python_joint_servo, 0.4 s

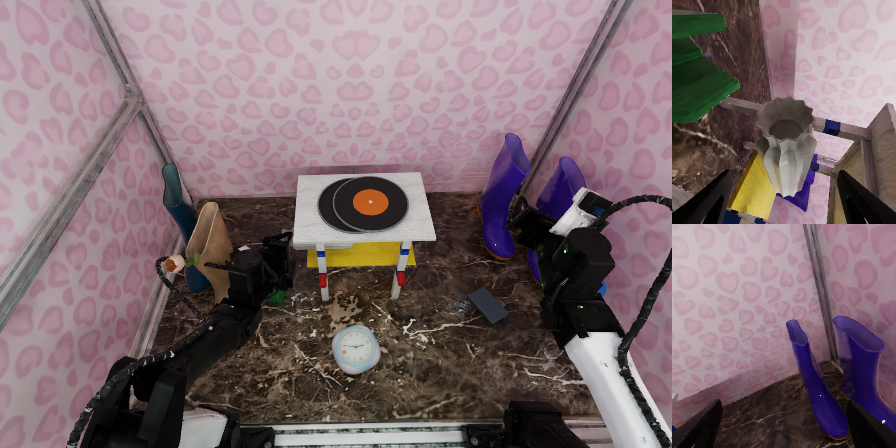R joints -2 52 47 1 11 20, 346 -352 357, 97 -23 -7, -24 -91 -33, 93. L joints -15 75 32 26 7 -94, 383 175 193, 88 -37 -29, 31 -1 95, 82. Camera -119 55 892, 64 1 -77, -1 -100 -2
right.servo_j([-0.039, 0.902, 0.826, 0.026, 0.192, 0.349])
right.gripper.move(0.093)
left.servo_j([-0.267, 1.306, 0.567, 0.450, 0.117, -1.649])
left.gripper.move(0.082)

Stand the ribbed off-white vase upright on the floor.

left.servo_j([-0.282, 1.497, 0.663, 0.561, 0.087, -1.662])
left.gripper.move(0.081)
